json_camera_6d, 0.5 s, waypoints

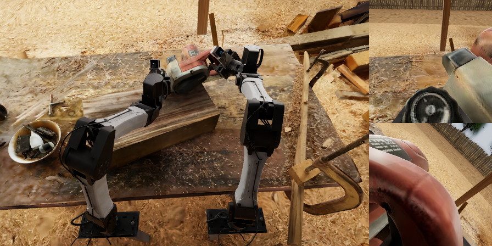R 136 -278 891, -60 -51 62, 57 -81 -11, 58. L -104 -198 859, 2 -71 71, 100 1 -1, 50. Camera 826, -1 -54 -84
{"right": {"position": [0.136, -0.278, 0.891], "rotation": [-0.554, -0.289, -0.780, 0.574, -0.812, -0.106], "gripper": 0.058}, "left": {"position": [-0.104, -0.198, 0.859], "rotation": [-0.003, -0.709, -0.706, 1.000, 0.010, -0.015], "gripper": 0.050}}

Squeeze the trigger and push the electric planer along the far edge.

{"right": {"position": [0.089, -0.265, 0.884], "rotation": [-0.515, -0.258, -0.817, 0.521, -0.852, -0.059], "gripper": 0.053}, "left": {"position": [-0.152, -0.188, 0.861], "rotation": [0.019, -0.733, -0.680, 0.995, -0.055, 0.086], "gripper": 0.039}}
